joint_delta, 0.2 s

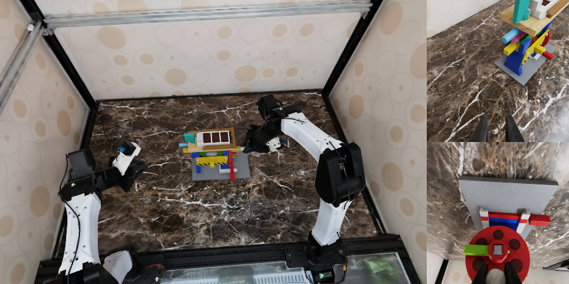R joints 18 110 89 -56 -26 110, 370 -111 117, 6 48 -88, -100 1 -6, 15. L joints 16 62 47 -40 50 48, 278 253 201, 57 -63 -53, -74 -67 0, 19. Camera -113 46 927, 54 -4 -84, -7 -100 0

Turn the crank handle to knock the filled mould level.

R492517525551520505498 L500500500500500500501
